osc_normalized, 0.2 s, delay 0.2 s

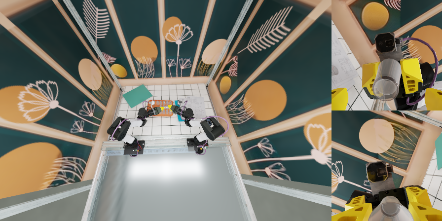R 275 -44 232, 46 87 16, 39 -3 -92, 31. L 266 15 226, 30 -95 12, -52 -6 85, 69. Camera -167 -11 946, 49 0 -87, -3 -100 -2

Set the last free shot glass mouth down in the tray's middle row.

[0.002, -0.003, -0.009, -0.008, 0.006, -0.006, 0.62, -0.003, -0.038, -0.001, 0.007, 0.004, -0.022, -0.51]
